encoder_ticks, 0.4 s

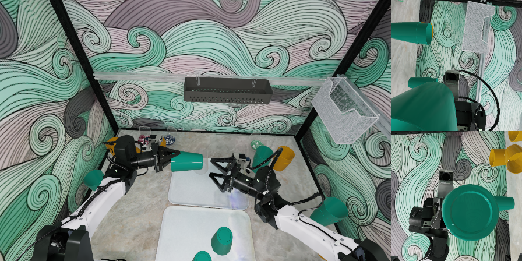R joints 30 82 43 38 -33 91, 321 -12 269, 46 89 -1, -1 -1 -100, 92. L joints -4 83 57 14 65 -82, 365 124 291, 34 -93 -9, 9 -6 99, 7. Camera -46 39 852, 69 3 -72, 5 -100 1
2389,2977,2538,2476,1675,3080,92,2000,2997,2697,2202,2785,1114,7

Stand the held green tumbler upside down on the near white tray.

2389,2977,2538,2476,1675,3080,93,1996,2972,2697,2224,2785,1109,0
